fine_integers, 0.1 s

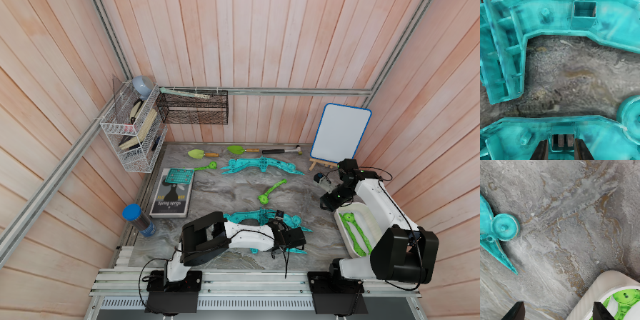R 268 -307 143, 16 11 -98, 57 -82 0, 50. L 162 -82 39, 45 -12 -89, -28 -96 -1, 20. Camera -128 67 886, 65 -1 -76, 0 -100 1
26794,-30708,14336,-29308,-9186,-2913,4987,16235,-8232,3929,29687,-4314,7323,2025

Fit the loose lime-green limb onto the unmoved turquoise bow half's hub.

26776,-30696,14340,-29310,-9178,-2918,4986,17507,-8368,6845,29602,-4788,7160,2980
